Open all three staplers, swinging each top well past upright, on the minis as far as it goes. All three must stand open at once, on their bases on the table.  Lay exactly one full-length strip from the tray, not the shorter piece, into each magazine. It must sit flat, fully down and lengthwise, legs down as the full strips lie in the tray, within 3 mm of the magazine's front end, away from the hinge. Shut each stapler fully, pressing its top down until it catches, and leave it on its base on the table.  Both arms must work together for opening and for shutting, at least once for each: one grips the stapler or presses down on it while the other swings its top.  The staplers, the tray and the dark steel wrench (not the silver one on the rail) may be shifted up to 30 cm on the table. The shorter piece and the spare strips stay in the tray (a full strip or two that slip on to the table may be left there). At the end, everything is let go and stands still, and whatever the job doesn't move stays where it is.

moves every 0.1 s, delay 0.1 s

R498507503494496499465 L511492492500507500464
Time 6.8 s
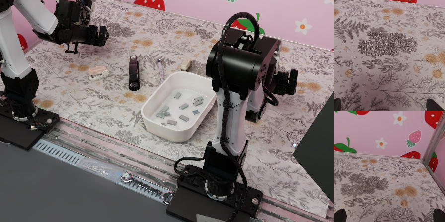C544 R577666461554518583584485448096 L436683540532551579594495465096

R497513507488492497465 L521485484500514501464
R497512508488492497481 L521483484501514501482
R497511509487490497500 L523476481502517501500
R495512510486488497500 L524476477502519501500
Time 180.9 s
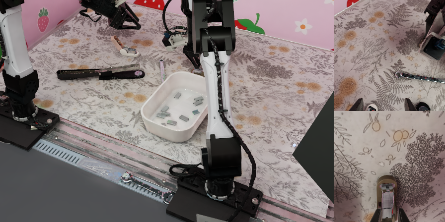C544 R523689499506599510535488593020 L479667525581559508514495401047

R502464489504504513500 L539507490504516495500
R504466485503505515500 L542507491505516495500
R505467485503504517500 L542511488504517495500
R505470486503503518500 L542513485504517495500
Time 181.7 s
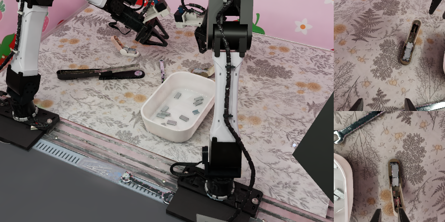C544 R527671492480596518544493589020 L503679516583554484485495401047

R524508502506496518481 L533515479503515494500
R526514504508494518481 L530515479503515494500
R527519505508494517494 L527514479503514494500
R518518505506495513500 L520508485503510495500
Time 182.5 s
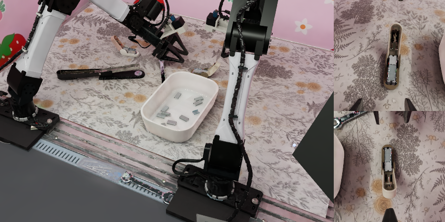C544 R543676490455585526541494591000 L516688506581549468465497406047

R509518501503498511500 L509504491501506498500
R501516501503498513500 L509504490501505498500
R496515500503498515500 L508504490501505498500
R495518499502499518500 L508506489501505498500
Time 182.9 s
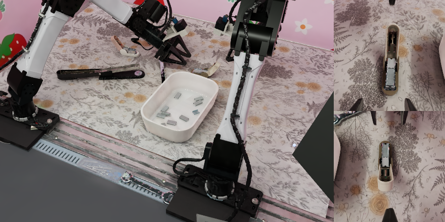C544 R547679490447580529540494591000 L518689505581548466461498408047

R496518499501499517500 L507506491501505498500
R495517499501500518500 L506503493501504498500
R493514499502500520500 L505501495501504498500
R493512499502500518500 L504499496501503498500
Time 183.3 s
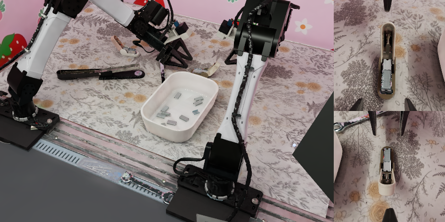C544 R546682490437572530539496592000 L519691503580548464460498409047

R495510499501501514500 L504500496501503499500
R496508500500501510500 L503501495
R497507500499501508500 L503501496
R498507500499501506500 L501502496
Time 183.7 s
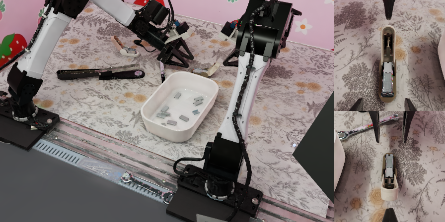C544 R545683490431565532539497592000 L520690503580547463458500409047

R499508500498501506500 L500502498
R500508499498501505500 L498502499
R501505499499501503500 L498501499
hold
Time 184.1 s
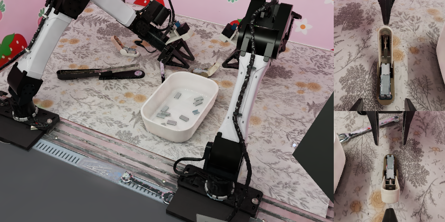C544 R544685490428562531540500592000 L521691502580547462457500410047

R500498500
hold
hold
hold
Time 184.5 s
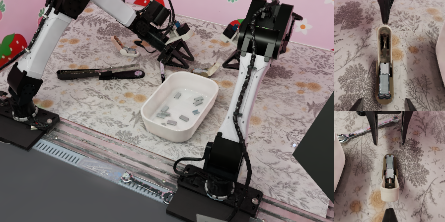C544 R545685490428562532540500591000 L521691502580547462457500410047

R499507500 L506507498
R499515501 L511514496499499500500
R497520503 L515519495
R494522505 L517520495
R494518504 L516514499
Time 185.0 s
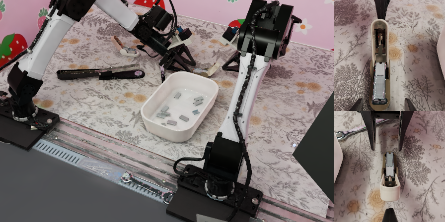C544 R545688490428562533541499591000 L522696499578547460456497410047

R496512503 L515508503502497498500
R496506502 L511503506503496498500
R495505502 L508501507503496499500
R495505501 L506501507502496499500
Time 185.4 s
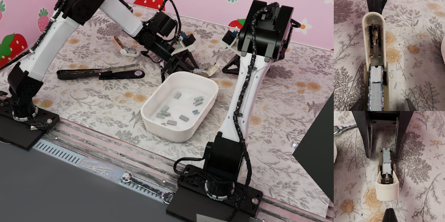C544 R545691491429562534541498591000 L525699497579546459455497411047

R495505500 L505501507502496500500
R497504499 L504501507502497500500
R500502499 L504502506502497500500
L504501505502497500500
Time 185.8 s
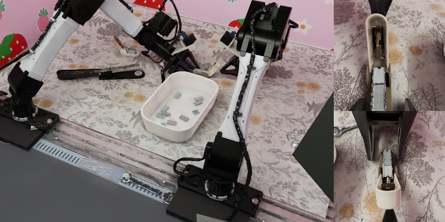C544 R543692491428562533541499591000 L526699498579546460456498410047

L503501504
L501501502
hold
L497500502
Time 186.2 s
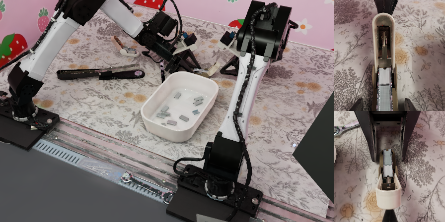C544 R543692491428562532541499591000 L527699499580547463458499409047

L495500504
L495501503500500500460
L496500501500501500460
L496500501500501500474
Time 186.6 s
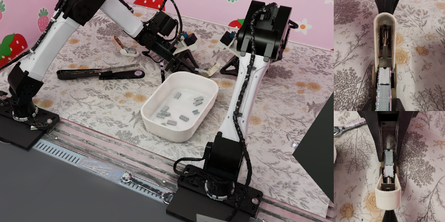C544 R543692491428562532541500591000 L527699499580547463458499409026

L496500501500501500474
L496501501500501500474
R497493502 L496500501
R494487504 L496501500
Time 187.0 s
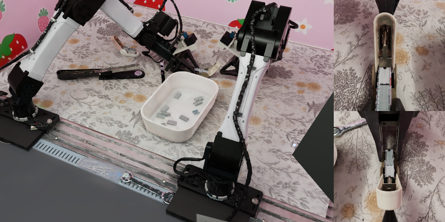C544 R543692490428562532541500591000 L527699499580547463458500409026

R489482506502500503500 L496500500
R484477508504500507500 L497501499
R479475511506500511500 L497501498
R476474513509500513500 L498501498
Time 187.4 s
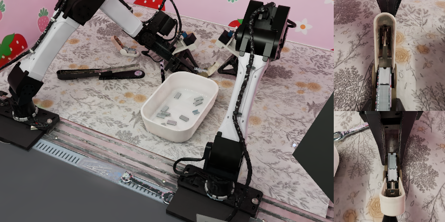C544 R541691491426560531541503591000 L526699500580547463458501409026

R473474516510500514500 L498501497
R469476515510499515500 L498500497
R468477515510499515500 L499500497
R470479515511500515500 L499501498
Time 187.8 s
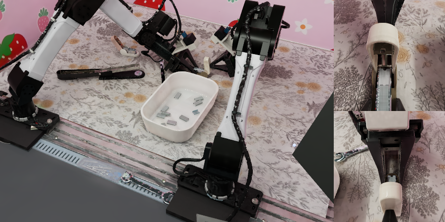C544 R534688494420549534540503591000 L526699500580547463458500409026

R475484513509500513500 L499501498
R479486513509500510500 L499500498
R485487514509500506500
R487492511507500504500
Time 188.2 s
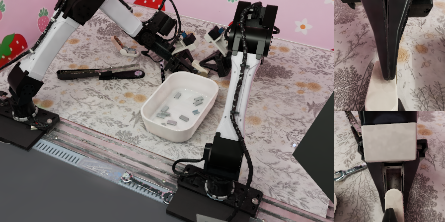C544 R526688497415540536540504591000 L526699500580546462457500409026

R490496508506500503500
R490500506505500502500
R490506505504499501500
R491511504503499501500
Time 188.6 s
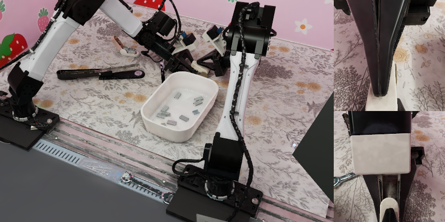C544 R525688499415536538541502591000 L526699500580546462457500410026

R492510503503499500500
R494509501
R496507500
R496507500
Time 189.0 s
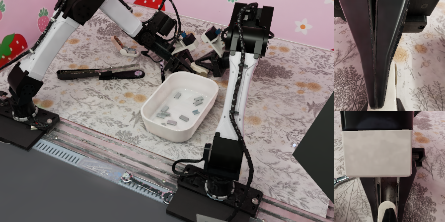C544 R524689500414534538541501591000 L526699500580546462457500410026

R496507499
R496507499
R500502498
R503499496
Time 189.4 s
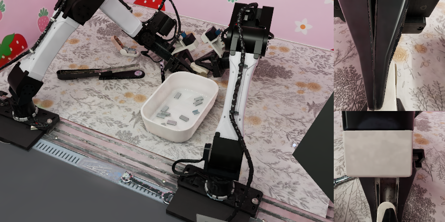C544 R523689500414533538541499591000 L526699500580546462457500410026

R506496495
R506496496
R507493496
R509491496
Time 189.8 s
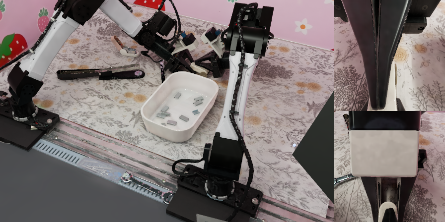C544 R523689500414533538540499592000 L526699500580546462457500410026

R510489497
R511486497
R513484499
R512484500502501498500
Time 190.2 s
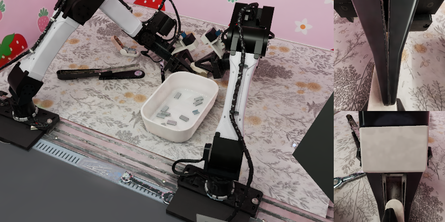C544 R523689498413534536539503592000 L525699500580547462457500410026

R511484503503501498500
R510483504504501498500
R510483506505501498500
R510483506505501498500
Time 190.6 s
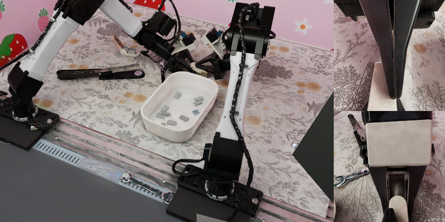C544 R524689497413535535539505592000 L525699500580547462457499410026

R511483506505502498500
R509485505505502498500
R506487503504501499500
R502488503504500499500
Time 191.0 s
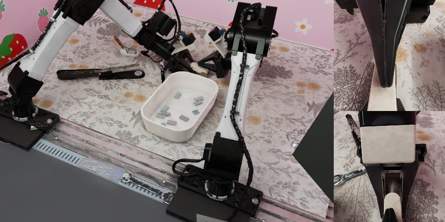C544 R526688497414535537540503592000 L525699500580547462457499410026

R500491502
R500494501
R499497501
hold
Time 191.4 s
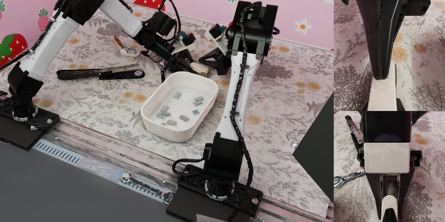C544 R526685498414535538540500592000 L525699500580547462457499410026

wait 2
R505495498 L500500501500500500521
R510490497 L500501501500500500521
R517480491497504497500 L498494502500500500519
R522473484493507495500 L495487504
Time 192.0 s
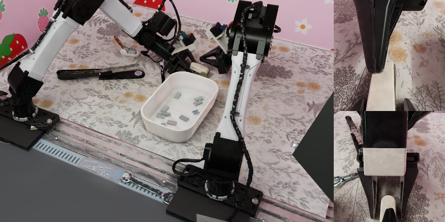C544 R528684498414535538540499592000 L525699499580547462457499410046

R516478484492506495500 L495488504
R514481479489510493500 L491472505501498499500
R513489474484514492500 L487455505502497499500
R513494473482517492500 L489442501503494499500
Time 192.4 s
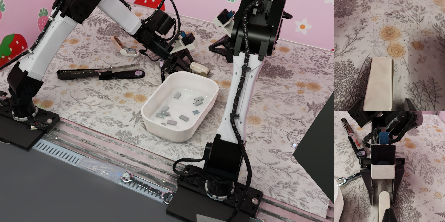C544 R533672495420541544547497588000 L523698499578551463459495409047

R516492478485517492500 L495434498504491498500
R516496482486517492500 L498437493504489499500
R513506487488513495500 L500457493503491499500
R514507486488515495500 L500463487501489501500
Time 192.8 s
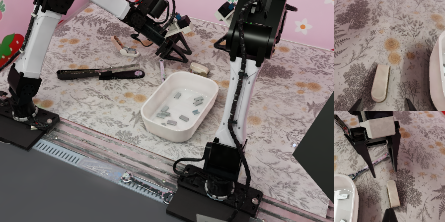C544 R536664488431552550559501581000 L519681499580554473469498405047

R515505483489518495500 L498465484500486502500
R515502482490518495500 L497464485500485502500
R518495482492520494540 L501461478500483501500
R521495482492523494540 L503466474499480501500
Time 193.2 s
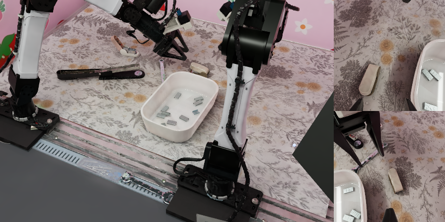C544 R539662482441560554570503572007 L516674493578560483482496402047

R518503485492519496540 L502478479498484501500
R518504486493519497519 L504488477497484501500
R518505487494520497511 L506494476496482501500
R518506485494520497500 L506496474496482501500
